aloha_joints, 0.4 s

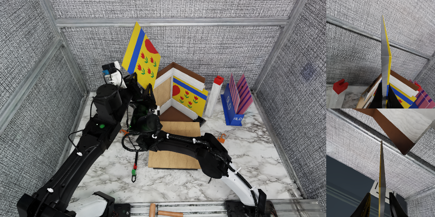R joints 63 138 117 68 67 110, 390 125 373, 94 -18 28, 29 87 -41, 29. L joints -23 66 66 4 -7 -24, 374 167 447, 96 -27 7, -28 -87 40, 6. Camera -151 66 873, 65 -1 -76, -2 -100 0
[-0.400, 1.158, 1.150, 0.074, -0.127, -0.417, 0.06, 1.108, 2.410, 2.038, 1.191, 1.175, 1.917, 0.31]

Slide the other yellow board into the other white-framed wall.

[-0.398, 1.155, 1.146, 0.096, -0.126, -0.422, 0.00, 1.110, 2.412, 2.040, 1.200, 1.177, 1.914, 0.32]
